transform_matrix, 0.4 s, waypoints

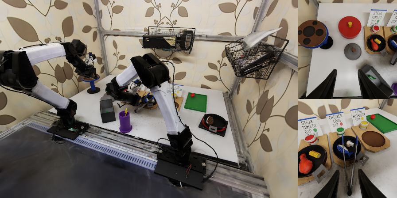R 281 10 77, 78 -28 -56, -36 -93 -3, 42. L 256 322 200, 57 -1 -82, -1 -100 0, 52. Camera -390 -300 533, 80 29 -52, 34 -94 0
right matrix: 0.509 -0.359 0.782 0.281 -0.222 -0.933 -0.284 0.010 0.831 -0.029 -0.555 0.077; gripper: 0.042
left matrix: 0.824 -0.015 0.567 0.256 -0.010 -1.000 -0.012 0.322 0.567 0.005 -0.824 0.200; gripper: 0.052

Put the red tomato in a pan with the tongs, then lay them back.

right matrix: 0.455 -0.372 0.809 0.285 -0.228 -0.927 -0.298 0.006 0.861 -0.049 -0.506 0.083
left matrix: 0.824 -0.015 0.567 0.257 -0.010 -1.000 -0.012 0.322 0.567 0.004 -0.824 0.200
